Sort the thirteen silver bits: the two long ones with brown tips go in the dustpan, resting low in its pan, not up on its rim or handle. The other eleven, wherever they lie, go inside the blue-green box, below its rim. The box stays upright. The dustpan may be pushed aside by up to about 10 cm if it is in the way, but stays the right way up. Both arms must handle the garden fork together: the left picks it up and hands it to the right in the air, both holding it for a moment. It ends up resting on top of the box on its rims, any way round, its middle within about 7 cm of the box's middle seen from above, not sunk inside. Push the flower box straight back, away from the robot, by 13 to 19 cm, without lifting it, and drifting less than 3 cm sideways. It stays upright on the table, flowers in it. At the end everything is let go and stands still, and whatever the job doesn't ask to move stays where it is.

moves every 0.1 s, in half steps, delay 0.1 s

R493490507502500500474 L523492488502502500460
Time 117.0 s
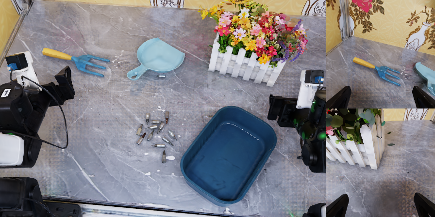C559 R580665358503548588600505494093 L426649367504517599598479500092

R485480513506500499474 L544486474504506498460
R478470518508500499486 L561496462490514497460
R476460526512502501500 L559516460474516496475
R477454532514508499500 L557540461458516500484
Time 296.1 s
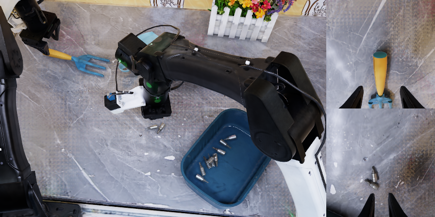C559 R490668345491599507484492598020 L410669409503599511531489594055

R497552490488480483500
R497552490489484485500
R499544488491488489500
R501536488493492491500
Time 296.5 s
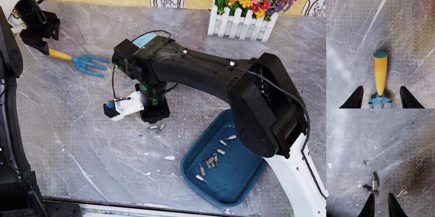C559 R490674346496600503475496597020 L410669409503599511531489594055

R501532488493494493500
R503536488493496493500
R503540488493496493500
R503542488493496493500
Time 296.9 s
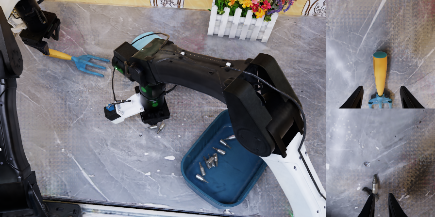C559 R490675346497600502473497596020 L410669409503599511531489594055

R503542486493498491500
R504540484493498491500
R506534483493498491500
R505528486495498492500
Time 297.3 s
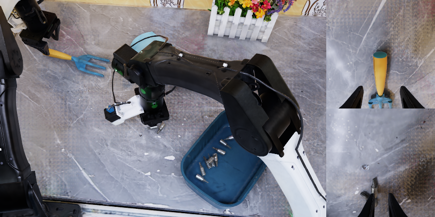C559 R490677346497600502473498596020 L410669409503599511531489594055

R505526486495498492500
R505528486495498492500
R507524487495498492500
R507518491495500494500
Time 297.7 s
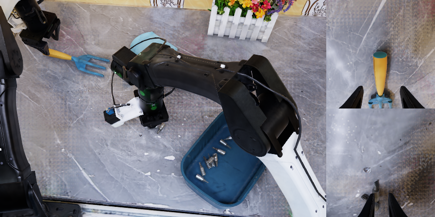C559 R489679345498600501472499596020 L410669409503599511531489594055

R508514495
R508514495
R508514495
R508512495
R506512495
R506512495
R506512495
R506512495
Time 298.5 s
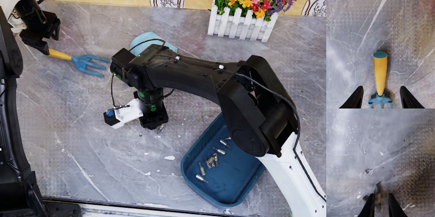C559 R490679344499600500472500596020 L410669409503599511531489594055

R504506500
R500494502
R500494502
R500494502
R500494502
R500494502
R500494502
R500494502
R500494502
R500494502
R500494502502500502480
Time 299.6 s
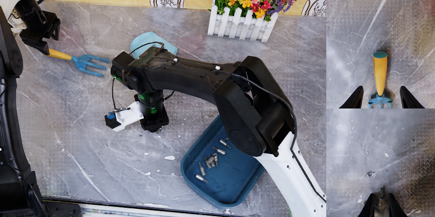C559 R490681344501600499472502596020 L410669409503599511531489594055

R500494502502500502480
R502494498500500500490
R502494498500500500491
R502494498500500500491
R498456502502500504491
R494420505507500509491
R498384504507500513491
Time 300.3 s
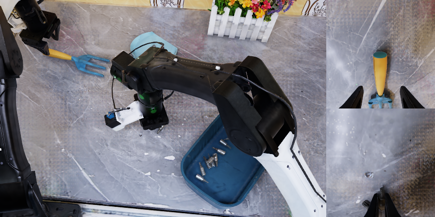C559 R490681344501600499472501596010 L410669409503599511531489594055

R497350506510500519491
R487356511512500521491
R499360506512500525491
R520378496508500525491
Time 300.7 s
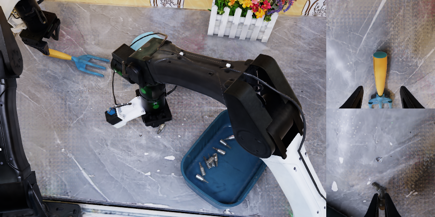C559 R492674342502600498472502596010 L410669409503599511531489594055

R548398481504500524491
R560408478502498524491
R558418478505498528491
R551426483509496529491
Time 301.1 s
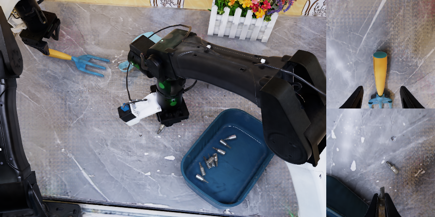C559 R502664337498600496473504596010 L410669409503599511531489594055

R549434483511496531491
R547436486511496531491
R547442486511496533491
R547444486513496533491
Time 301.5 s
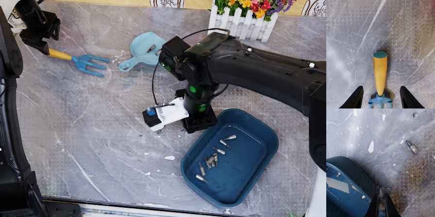C559 R515661331493599493474505596010 L410669409503599511531489594055

R549456485513494531491
R547462486515494531491
R539484492515494531491
R534502495515494529491
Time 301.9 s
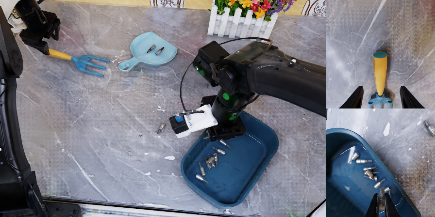C559 R528661325486599492474504597010 L410669409503599511531489594055

R513518507515494527491
R494520517514494523491
R479512528514494523491
R473496533516494521491
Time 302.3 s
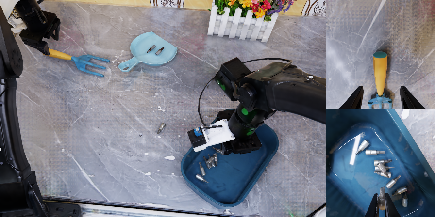C559 R535669320482598490474505596010 L410669409503599511531489594055

R477498530512496517491
R480498526509498515491
R482500522507498513491
R484498520507500511491
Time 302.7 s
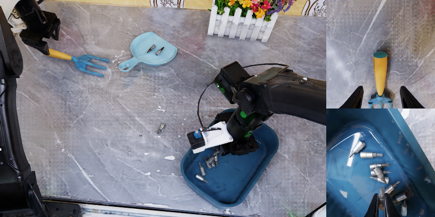C559 R534672321480597490472504596010 L410669409503599511531489594055

R482494522509498511491
R482494522509500511491
R482494522509500511491
R482494520507500511491
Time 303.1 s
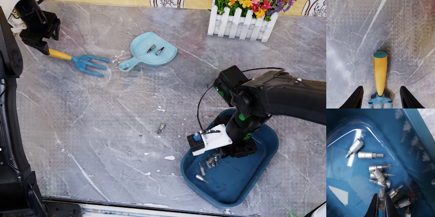C559 R534676321480597489472506596009 L410669409503599511531489594055

R482488520509500511491
R482484522509500511491
R482478522509500511491
R482478522509500511491
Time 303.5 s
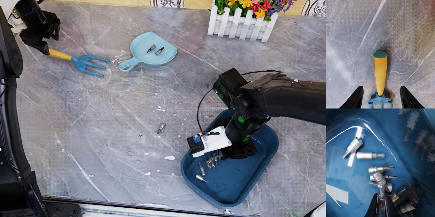C559 R535677321480597488472506596009 L410669409503599511531489594055

R482476522509500511491
R482476522509500511491
R482476522509500511491
R484478520509500509491
R488480519509500507491
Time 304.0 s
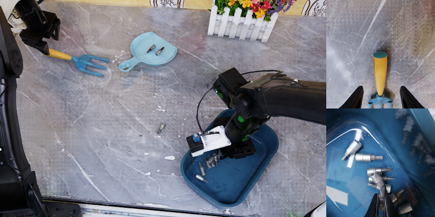C559 R534677321478597488472505596009 L410669409503599511531489594055

R491482515507498505491
R497490508
R500496502
hold
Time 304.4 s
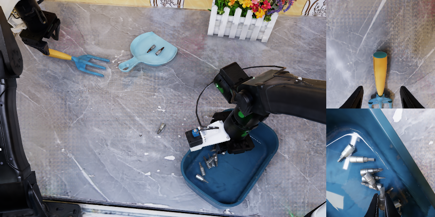C559 R532675324475597492472501596009 L410669409503599511531489594055

R502502496
R502502496
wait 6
R502502498500500500514
R502502498500500500514
R502502498500500500512
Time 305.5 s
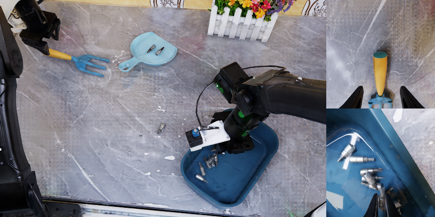C559 R532675324475597492471501596016 L410669409503599511531489594055

R502502496
R502502496
R502502498
R500474500502498502500 L500516502
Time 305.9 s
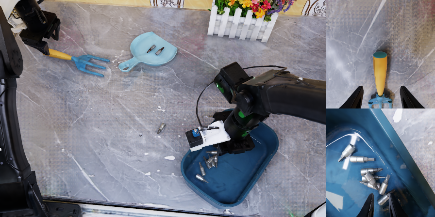C559 R532674324475597492471500596022 L410669409503599511531489594055

R496442504508496503500 L500532504
R493428507511496505500 L500540502
R476416520510486503500 L500546504
R464420525508476497500 L501550506
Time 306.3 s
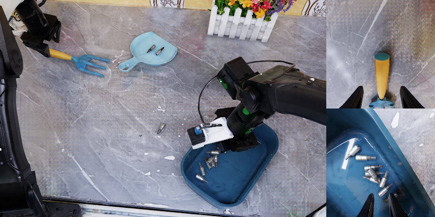C559 R532667324473596495470496595022 L410672409503599510531489594055

R469446517503476494500 L501544508
R461468518499472490500 L500546504
R457486518497470484500 L500546504
R441488534499466484500 L500540500
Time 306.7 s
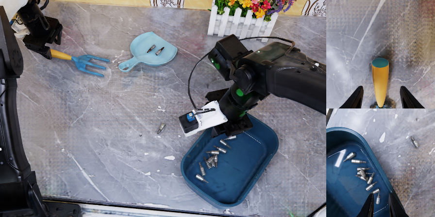C559 R525657328472596496459492591022 L410675410503599512531488594055

R430488543505462487500 L500534500
R432496543505462487500 L500528498
R434504542505462486500 L500524498
R433516540503462486500 L502524496
